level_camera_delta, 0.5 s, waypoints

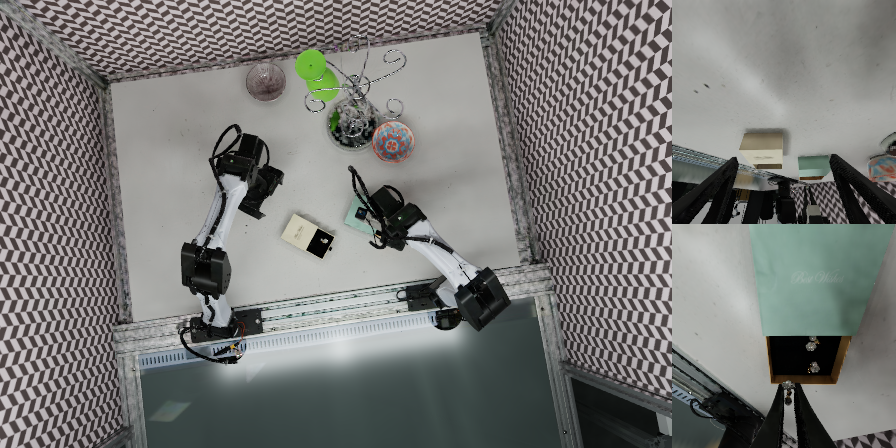R 159 1426 128, 1 100 -1, 40 1 92, 10. L -179 1408 219, 27 95 -15, 47 1 88, 94. Camera 1495, 0 99 10, 100 0 0

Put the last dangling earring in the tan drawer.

R501524499500500500495 L500500500500500500501
